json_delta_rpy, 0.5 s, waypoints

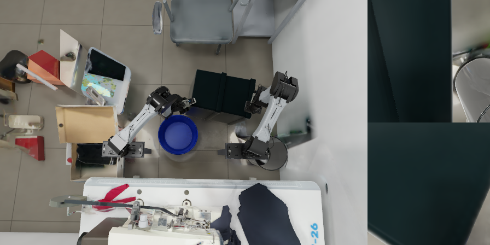R -317 34 433, -33 73 -59, 93 35 -9, 44. L -279 440 433, 0 9 -100, 24 97 9, 0. Camera 18 -6 1705, -16 0 -99, -2 100 0

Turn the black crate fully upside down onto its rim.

{"right": {"position": {"x": -4.5, "y": 33.9, "z": 30.0}, "rotation": {"roll": 1.3, "pitch": 3.7, "yaw": -1.4}, "grip": 0.47}, "left": {"position": {"x": 21.7, "y": 22.3, "z": -16.0}, "rotation": {"roll": -0.2, "pitch": -2.2, "yaw": 0.3}}}
